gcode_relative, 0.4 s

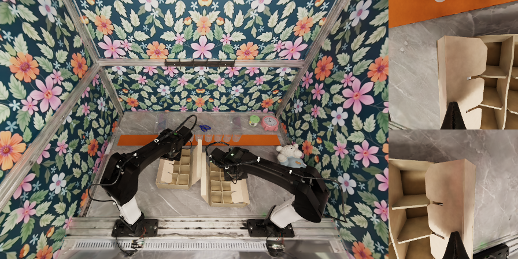R 208 -169 116, 23 -32 -92, -4 -95 32, 0. L 306 180 123, 25 32 -91, -5 -94 -34, 0. Camera -125 41 883, 63 0 -78, 0 -100 0

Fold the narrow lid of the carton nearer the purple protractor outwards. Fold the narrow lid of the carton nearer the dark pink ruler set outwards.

T1 G91 G1 X-0.6 Y-41.0 Z-2.0 A-0.3 B0.2 C0.5 S0.0
T2 G91 G1 X3.0 Y36.5 Z-1.3 A-0.3 B-0.2 C-0.1 S0.0
